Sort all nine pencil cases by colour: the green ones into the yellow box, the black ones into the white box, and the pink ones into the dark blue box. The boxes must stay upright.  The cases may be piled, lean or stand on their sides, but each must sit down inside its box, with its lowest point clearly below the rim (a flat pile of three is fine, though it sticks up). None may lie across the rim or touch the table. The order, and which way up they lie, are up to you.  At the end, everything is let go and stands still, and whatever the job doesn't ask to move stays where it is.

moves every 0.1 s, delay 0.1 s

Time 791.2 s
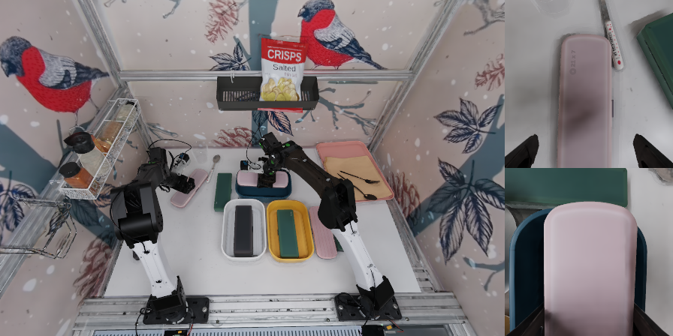C550 R507699401463591518504483598074 L427706401521587545591500458091

R505544502490501499490 L505527515503500499500
R505534502493501499490 L505520516504500499500
R505527500494501499490 L503515516504500500500
R503519500496501499490 L503511514504500500500
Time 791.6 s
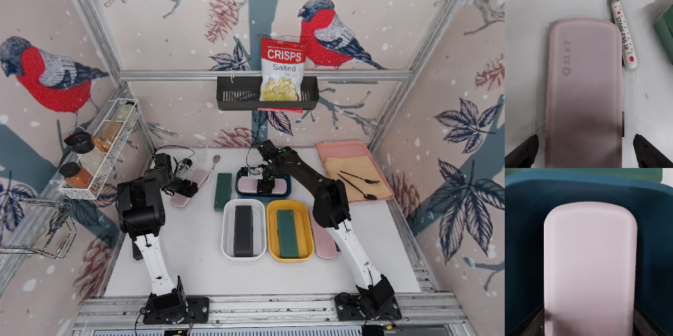C550 R508710401464593511505490599074 L428715403522587544591499458091

R504518501 L503508512504500500500
R504514500497501499515 L502503510504500500500
R504511500498501500515 L501500508503500500500
R504510500498501500514 L502500505
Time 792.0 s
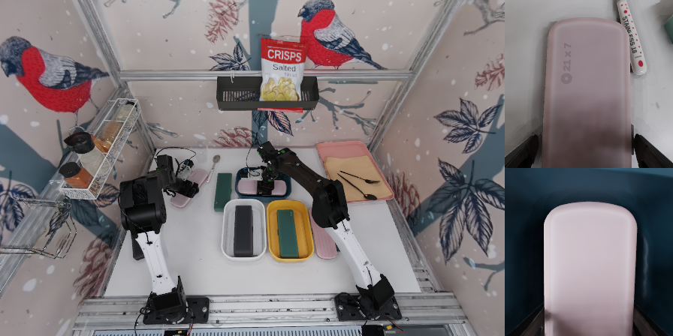C550 R508712402465593510504491599088 L428717405521586546591500458091

R504509500 L502500504
R505504499 L502500504
R505498499 L502500504
R505487499500501501500 L502501504
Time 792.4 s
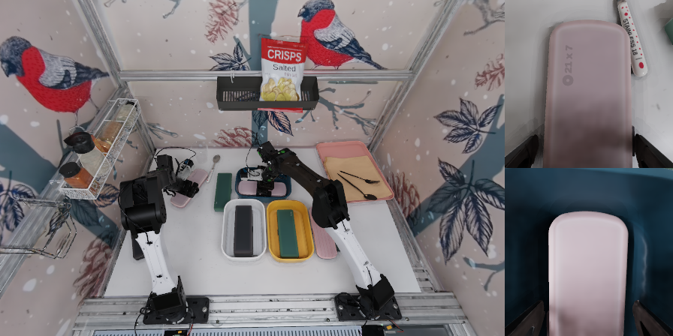C550 R508712402464593510504490599088 L428717405521586546591500458091

R505477499502501503500 L502501503
R510469496 L501500502501500499460
R513454495503501503500 L500499501501500499460
R522449493501503501500 L500498501500500500460
